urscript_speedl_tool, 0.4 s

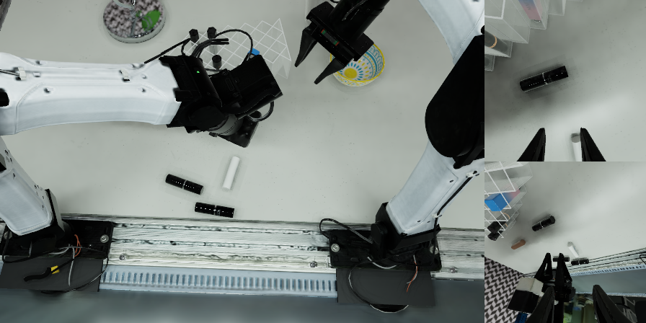R 119 515 382, -42 89 -20, 73 20 -65, 40. L -6 618 334, 19 90 40, 89 1 -45, 35. Camera 699, 1 92 38, 100 -1 0

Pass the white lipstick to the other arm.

speedl(in_tool([0.000, 0.000, 0.000, 0.00, 0.00, 0.00]), a=5) # right
rq_move(142) # right
speedl(in_tool([-0.107, 0.026, -0.020, 0.06, 0.06, -0.11]), a=5) # left
rq_move(156) # left
